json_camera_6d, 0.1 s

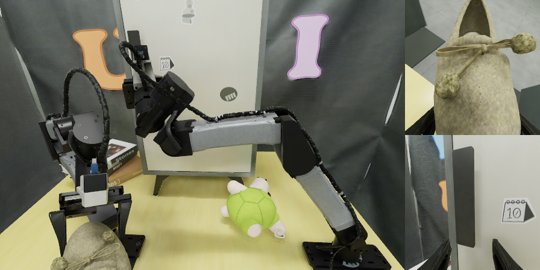R -157 -150 559, -27 -65 71, 96 -14 24, 51. L -180 186 347, 28 84 -47, -87 1 -50, 81. Camera 555, -3 -91 -41
{"right": {"position": [-0.157, -0.150, 0.559], "rotation": [0.061, -0.746, -0.663, 0.960, -0.137, 0.242], "gripper": 0.051}, "left": {"position": [-0.180, 0.186, 0.347], "rotation": [0.413, -0.548, -0.727, -0.866, 0.010, -0.499], "gripper": 0.081}}

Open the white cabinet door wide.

{"right": {"position": [-0.172, -0.162, 0.584], "rotation": [0.039, -0.739, -0.672, 0.955, -0.171, 0.244], "gripper": 0.051}, "left": {"position": [-0.180, 0.186, 0.347], "rotation": [0.413, -0.548, -0.727, -0.866, 0.010, -0.499], "gripper": 0.040}}
